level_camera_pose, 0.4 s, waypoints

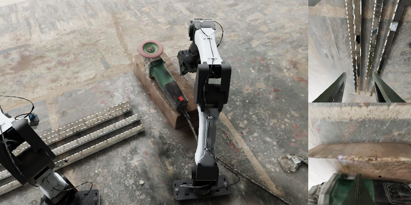R 125 825 738, -25 97 4, 42 15 -90, 3. L -491 823 424, -9 99 6, 47 9 -88, 60. Camera 963, 0 81 58, 100 0 0
R531706435475597504542515410003 L377706356491599506547509412060

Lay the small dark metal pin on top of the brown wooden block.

R529711433471596499543512410000 L377706356491599506547509412061
